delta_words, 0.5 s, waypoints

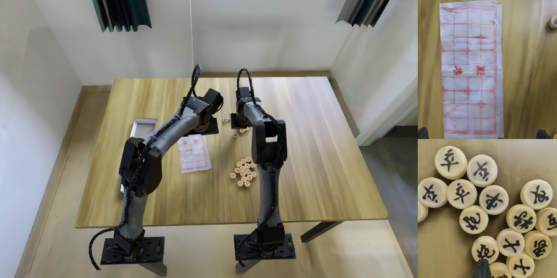R 161 909 691, -1 95 31, 100 0 3, 0. L -25 776 566, -6 92 38, 99 0 13, 92. Camera 932, 1 83 56, 100 -2 0

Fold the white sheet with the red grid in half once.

R up 8 away 2 tipaway 1 open 1 L right 0 open 1
